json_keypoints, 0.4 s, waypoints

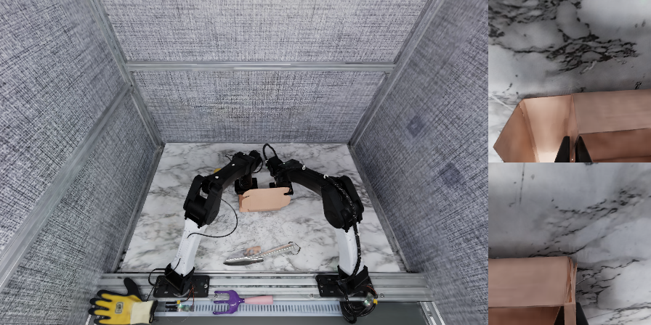R 369 -94 22, 8 0 -100, 6 -100 0, 5. L 370 57 39, -3 -7 -100, 5 -100 7, 5. Camera -124 72 881, 64 0 -77, 0 -100 0
{"right": {"points": [358.9, -94.4, 141.3, 367.9, -81.4, 21.6, 369.4, -106.8, 21.7]}, "left": {"points": [373.1, 65.4, 158.4, 370.6, 44.4, 39.6, 369.4, 69.4, 37.9]}}

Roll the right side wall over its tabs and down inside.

{"right": {"points": [358.9, -94.6, 141.3, 367.9, -83.0, 21.6, 369.3, -105.7, 21.7]}, "left": {"points": [372.6, 63.4, 160.3, 372.1, 33.3, 42.3, 369.1, 74.6, 39.1]}}
